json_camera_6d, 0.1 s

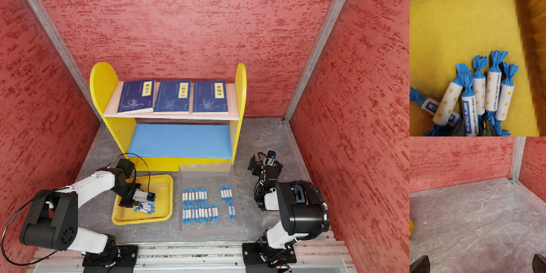R 281 106 908, 20 -59 78, 98 19 -10, 93. L -289 298 865, 27 65 71, -16 76 -63, 20. Camera 887, -1 -63 -77
{"right": {"position": [0.281, 0.106, 0.908], "rotation": [0.088, -0.781, -0.618, 0.976, 0.192, -0.105], "gripper": 0.093}, "left": {"position": [-0.289, 0.298, 0.865], "rotation": [0.949, -0.059, -0.311, -0.160, 0.758, -0.632], "gripper": 0.020}}

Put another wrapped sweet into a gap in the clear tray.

{"right": {"position": [0.281, 0.106, 0.908], "rotation": [0.089, -0.781, -0.618, 0.976, 0.193, -0.104], "gripper": 0.093}, "left": {"position": [-0.289, 0.299, 0.864], "rotation": [0.948, -0.060, -0.313, -0.160, 0.758, -0.632], "gripper": 0.007}}
